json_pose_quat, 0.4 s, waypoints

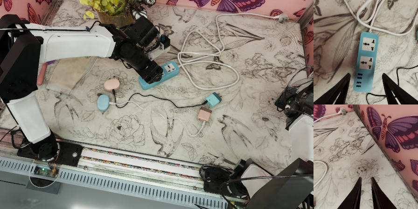R 275 -443 105, 64 -32 -69, -45 -89 0, 24. L 326 22 62, 27 -34 -90, -67 -73 8, 73. Camera -102 -69 700, 43 7 -90, 17 -98 0
{"right": {"position": [0.275, -0.443, 0.105], "rotation": [0.088, 0.896, -0.211, 0.380], "gripper": 0.024}, "left": {"position": [0.326, 0.022, 0.062], "rotation": [0.115, 0.912, -0.346, 0.189], "gripper": 0.073}}

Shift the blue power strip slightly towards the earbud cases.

{"right": {"position": [0.280, -0.449, 0.121], "rotation": [0.100, 0.883, -0.215, 0.404], "gripper": 0.025}, "left": {"position": [0.341, 0.005, 0.063], "rotation": [0.114, 0.880, -0.400, 0.229], "gripper": 0.074}}
